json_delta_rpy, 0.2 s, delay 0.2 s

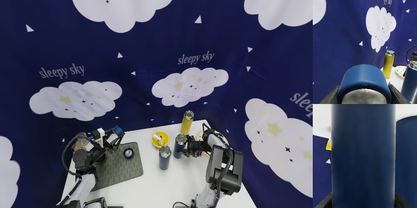R 316 -174 124, 24 88 -42, -96 27 1, 68. L 310 167 271, 74 -66 14, -67 -74 7, 65. Camera -59 -38 865, 70 0 -72, 0 -100 0

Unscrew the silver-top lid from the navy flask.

{"right": {"position": {"x": -0.8, "y": -6.3, "z": 4.1}, "rotation": {"roll": -0.1, "pitch": -0.5, "yaw": 0.1}, "grip": 1.00}, "left": {"grip": 0.26}}
